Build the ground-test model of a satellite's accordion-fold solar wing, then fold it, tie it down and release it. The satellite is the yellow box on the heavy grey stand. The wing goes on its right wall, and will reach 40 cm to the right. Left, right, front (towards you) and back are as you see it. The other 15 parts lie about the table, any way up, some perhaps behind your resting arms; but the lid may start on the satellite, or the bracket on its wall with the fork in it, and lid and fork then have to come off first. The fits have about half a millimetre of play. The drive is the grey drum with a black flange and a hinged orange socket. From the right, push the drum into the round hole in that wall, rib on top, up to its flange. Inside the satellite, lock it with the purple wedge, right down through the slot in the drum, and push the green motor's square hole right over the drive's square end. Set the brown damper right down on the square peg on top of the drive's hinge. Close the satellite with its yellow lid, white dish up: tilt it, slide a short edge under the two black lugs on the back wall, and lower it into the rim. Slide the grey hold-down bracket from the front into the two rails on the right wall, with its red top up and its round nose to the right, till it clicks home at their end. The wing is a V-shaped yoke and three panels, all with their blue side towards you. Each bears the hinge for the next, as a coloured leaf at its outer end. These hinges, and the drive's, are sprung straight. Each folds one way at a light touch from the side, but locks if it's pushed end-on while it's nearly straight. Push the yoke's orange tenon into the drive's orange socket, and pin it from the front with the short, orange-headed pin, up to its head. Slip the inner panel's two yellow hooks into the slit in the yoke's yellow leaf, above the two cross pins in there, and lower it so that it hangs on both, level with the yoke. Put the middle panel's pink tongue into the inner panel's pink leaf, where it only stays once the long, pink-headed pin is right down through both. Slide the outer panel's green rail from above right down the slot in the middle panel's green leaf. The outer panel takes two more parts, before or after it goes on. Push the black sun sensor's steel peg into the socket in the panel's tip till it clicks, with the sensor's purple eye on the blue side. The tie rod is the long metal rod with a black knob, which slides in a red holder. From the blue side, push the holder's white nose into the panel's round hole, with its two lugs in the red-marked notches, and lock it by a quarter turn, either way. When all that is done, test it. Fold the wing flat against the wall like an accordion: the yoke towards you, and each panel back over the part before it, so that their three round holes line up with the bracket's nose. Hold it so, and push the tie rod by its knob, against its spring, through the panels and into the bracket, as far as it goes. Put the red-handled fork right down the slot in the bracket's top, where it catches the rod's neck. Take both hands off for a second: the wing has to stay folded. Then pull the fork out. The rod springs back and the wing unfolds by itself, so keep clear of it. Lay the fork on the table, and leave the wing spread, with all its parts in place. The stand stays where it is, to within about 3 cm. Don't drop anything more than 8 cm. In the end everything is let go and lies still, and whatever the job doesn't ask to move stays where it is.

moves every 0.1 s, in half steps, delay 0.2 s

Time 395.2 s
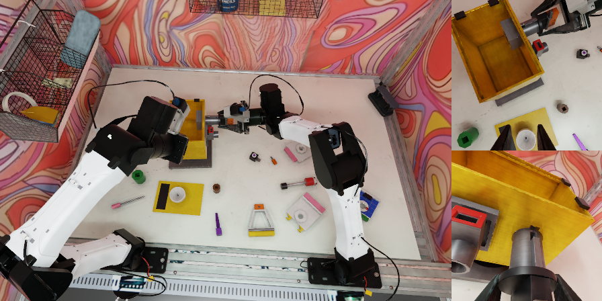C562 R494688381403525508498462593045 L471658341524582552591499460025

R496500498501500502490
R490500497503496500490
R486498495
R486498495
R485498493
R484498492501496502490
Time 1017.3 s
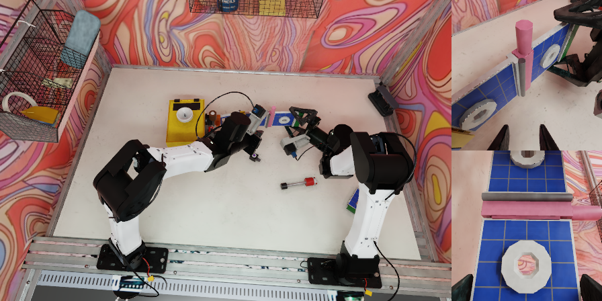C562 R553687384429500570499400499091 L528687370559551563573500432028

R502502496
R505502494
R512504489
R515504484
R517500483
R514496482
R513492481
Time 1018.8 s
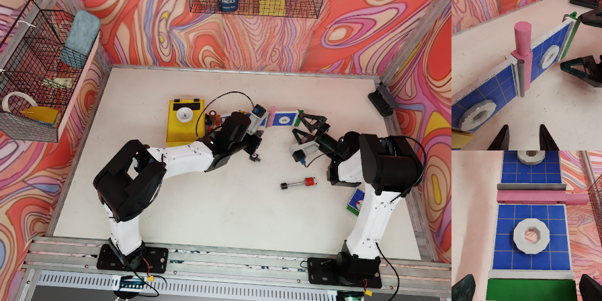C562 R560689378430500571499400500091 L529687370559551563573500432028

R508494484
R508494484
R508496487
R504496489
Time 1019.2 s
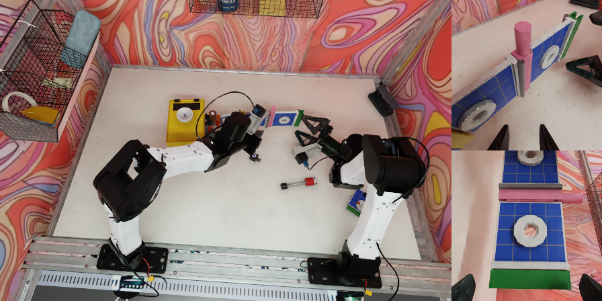C562 R562688376430500571499400499091 L529687370559551563573500432028

R500496493
R498496494
R499496496
R499498496
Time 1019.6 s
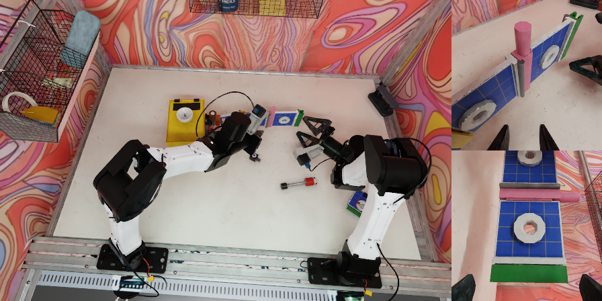C562 R563688376429500571499400499091 L529687370559551563573500432028

R499498496
R499498496
R499498496
R499498496
R499498496
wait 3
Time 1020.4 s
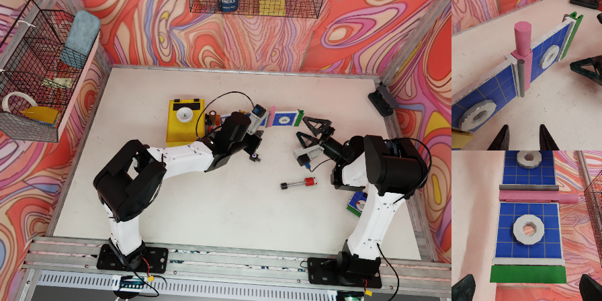C562 R563688375429500571499400499091 L529687370559551563573500432028

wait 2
R512498503491504504500 L498500501
R524496505482510509500 L497500502
R538496504472516516500 L493490498
R545504504461518521500 L490482493
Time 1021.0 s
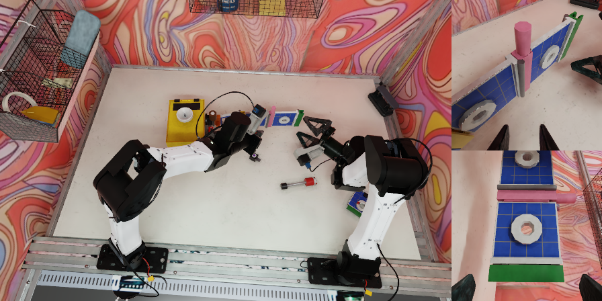C562 R564687375430499571500400499091 L529687370559551563573500432028

R551514505453522524500 L485466486
R554520502450524527500 L480454480
R553524498449526528500 L477436475
R552528494447526529500 L473432473
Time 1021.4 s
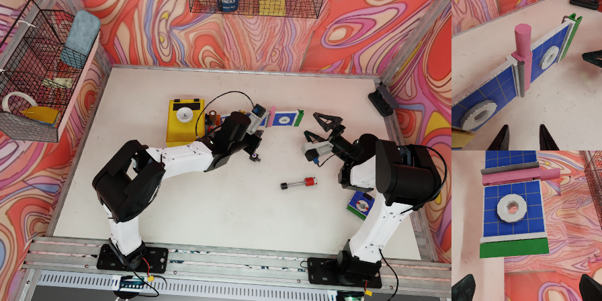C562 R571684375435503576509401511091 L528685369559551563573500432028

R553530491448526531500 L478438477
R551532488448528531500 L483442483
R547534483448528534500 L489464488
R543536481448526534500 L489486488495500504500
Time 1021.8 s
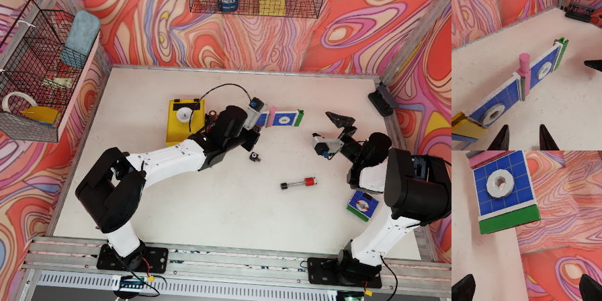C562 R579683374444511582524407528091 L526674367560548564573500432028

R540536483451526534500 L488502487494502505500
R539536486451528534500 L489504488495500504500
R534536489451530534500 L490502490
R534534492451532534500 L490500490
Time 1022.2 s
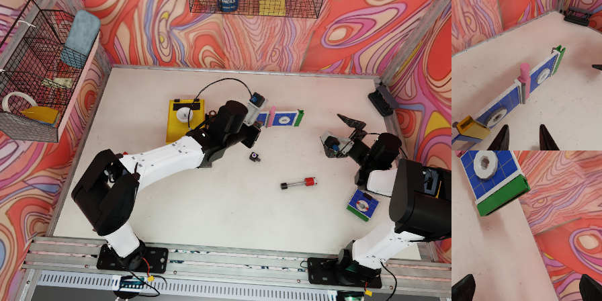C562 R586684372454520586541419541091 L526671367560549564573500432028

R534532492452532533500 L490500490
R537530493454534532500 L490500490
R537522493455534530500 L490500490
R537516493457536529500 L490500490
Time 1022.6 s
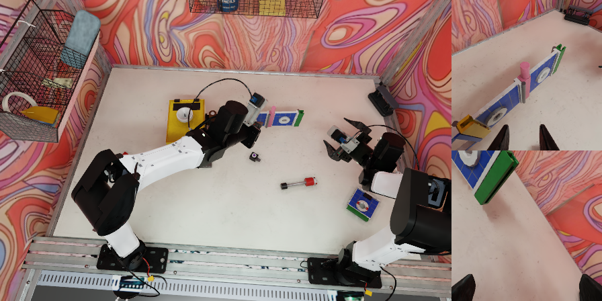C562 R591687369462531587559436549091 L526671367560549564573500432028

R536514488459536528500 L491500492
R535516484459536528500 L494504492
R535518477459538528500 L495510494
R533516473460538527500 L496514495
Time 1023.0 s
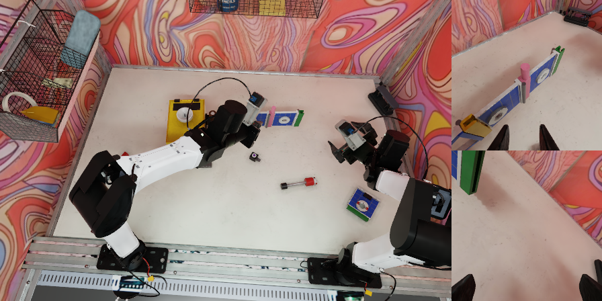C562 R596688367472542586575454548091 L525670366560549564573500432028

R532514469462540526500 L496512495
R531510467462540526500 L496512495
R530508463462540526500 L496512495
R529508459463542524500 L496512495
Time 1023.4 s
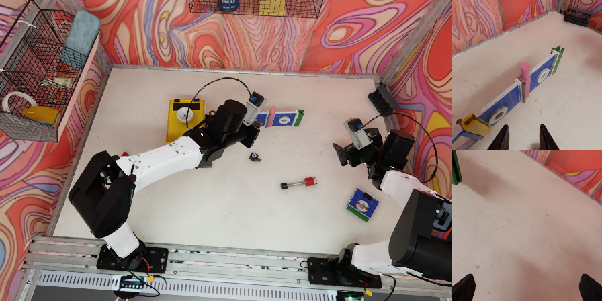C562 R600689363481554582588472539091 L525670366560549564573500432028

R526508451462542523500 L496510495
R525508447462542523500 L496512495
R524504442464542522500 L498508497
R522502439463544520500 L498506497
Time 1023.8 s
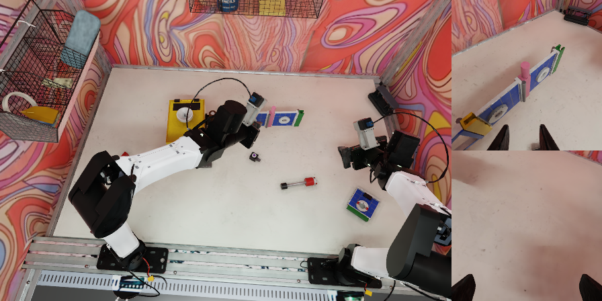C562 R604689357490565575596487524091 L525670366559549563573500432028

R520504433464544519500 L499506498
R521506430463546517500 L499506498
R521514430463546517500 L499506498
R518518430462546516500 L499506498
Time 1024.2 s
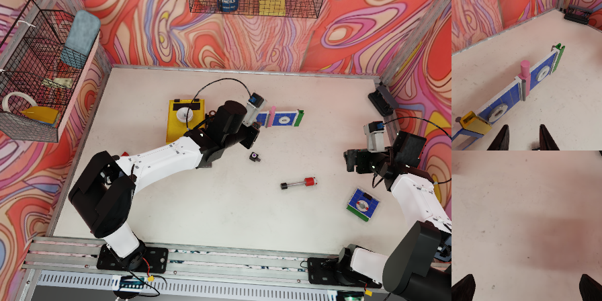C562 R607689348498575566600499504091 L525670366559550563573500432028

R518522430463546514500 L499504498
R518522430465546513500 L499506498
R518520430467548512500 L499504498
R515520429468548511500 L499504498
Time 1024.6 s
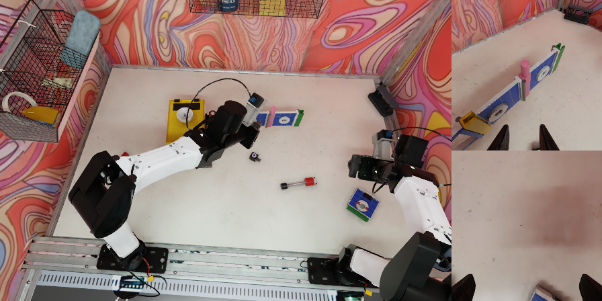C562 R609692337505585553598506481091 L525670366559550563573500432028

R514518428469548508500 L499504498
R514516428468546507500 L499504498
R510512443474536505500
R510512446475532503500
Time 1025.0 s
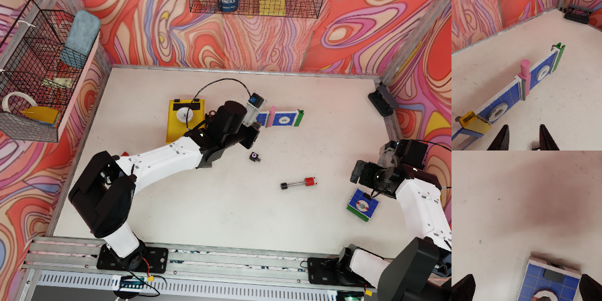C562 R611695328511591540591508459091 L525671366559550563573500432029

R509510451478528501500
R508510454481526501500
R506508464483518500500
R504514472486512501500
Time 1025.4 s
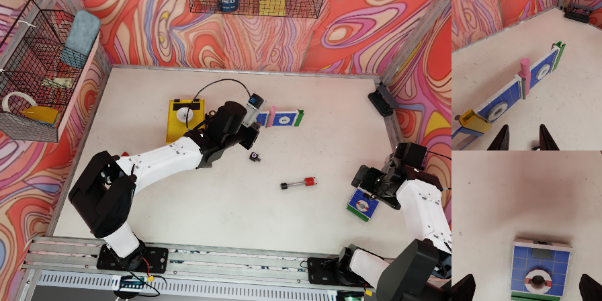C562 R612697321514595529583505444091 L525671366559550563573500432029

R503518478486508501500
R503524480487506499500
R503528480486504501500
R504532482487504499500
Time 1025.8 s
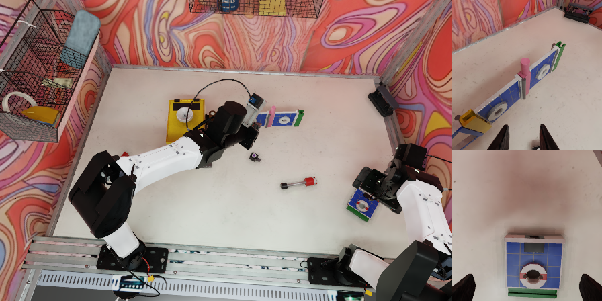C562 R613697319516595526579504438091 L525671366559550563573500432029

R506528488488504501500
R507522490490502500500
R507516492492500499500
R504512492492500499500
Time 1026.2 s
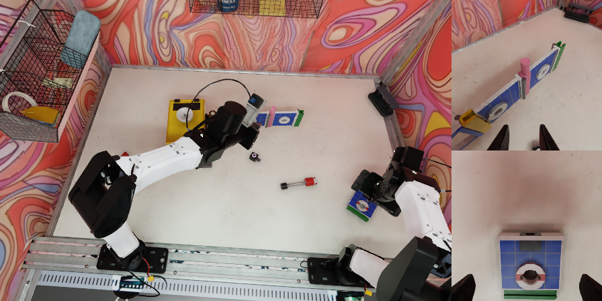C562 R613700317516596523577503436091 L525671366559550563573500432029

R501512492492500499500
R501510492492500499500
R500510490492498499500
R500512490490498500500
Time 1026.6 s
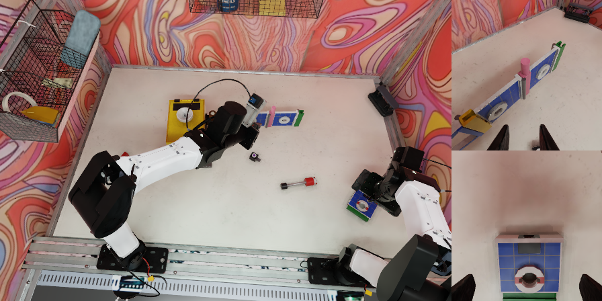C562 R613700318516596523577503436091 L525671366559550563573500432029

R500512490490498500500
R500510490492498499500
R500510490492498499500
R500510490490498500500
R501510492492498499500
R501510492492498499500
R501510492492498499500
R500510490490498500500
R500510490490498500500
R498508491493498500500
R498508491493498500500
R500506493493498500500
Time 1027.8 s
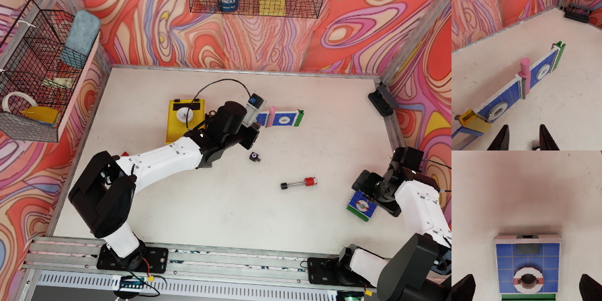C562 R614701317516596523576502435091 L525671366559550563573500432029

R500506493493498500500
R500506493493498500500
R500506493493498500500
R500506493493498500500
R500506493493498500500
R498502494
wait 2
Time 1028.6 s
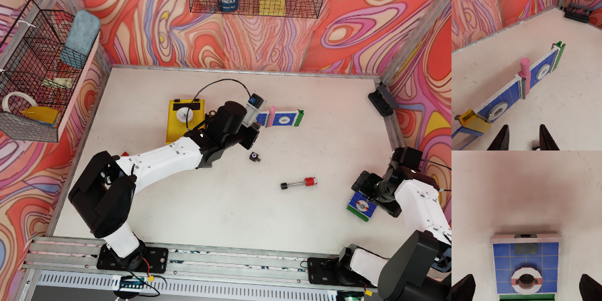C562 R614702317516597520576501435091 L525671366559550563573500432029

hold
hold
hold
hold
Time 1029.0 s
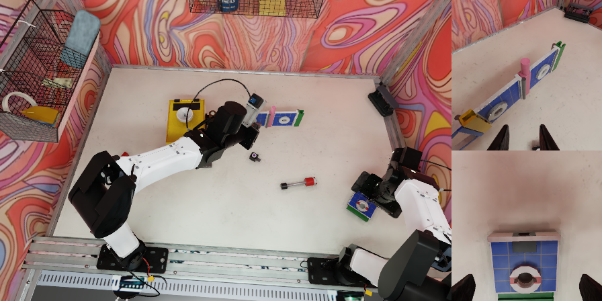C562 R613702316516597519576500435091 L525671366559550563573500432029

R502498503
R502496503
R501496504
R499508508503496500500
